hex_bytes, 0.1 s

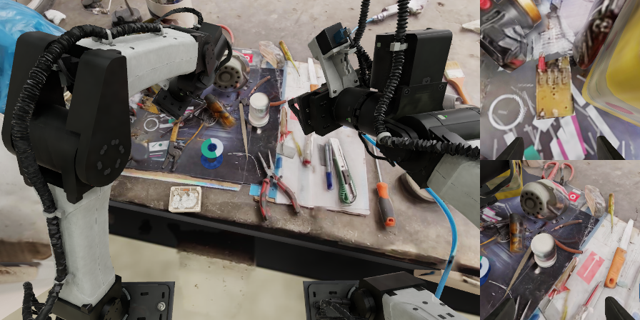R 126 376 295, -38 62 69, 88 0 48, 71. L -181 514 391, -57 78 26, 39 -3 92, 58. Camera 558, 0 91 41, 100 0 0

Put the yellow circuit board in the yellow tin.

8008008008008008003DC8008008008027FA7F35FC
